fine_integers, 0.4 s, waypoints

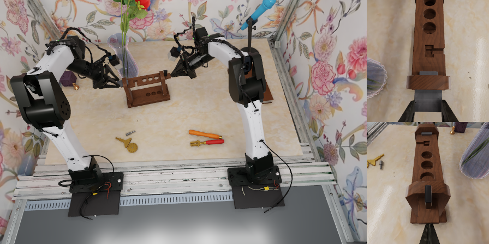R 425 -6 126, -15 85 -51, 99 17 -1, 0. L 381 233 143, 11 -63 -77, -98 -18 1, 33. Camera -191 -34 829, 47 -1 -88, -4 -100 -1
42513,-605,12624,-14378,-16911,-8064,0,38084,23253,14277,20050,-16593,7160,3293

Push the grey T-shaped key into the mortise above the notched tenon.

42511,-625,12507,-14299,-16949,-8057,0,38016,23253,14477,20014,-16554,7102,4790
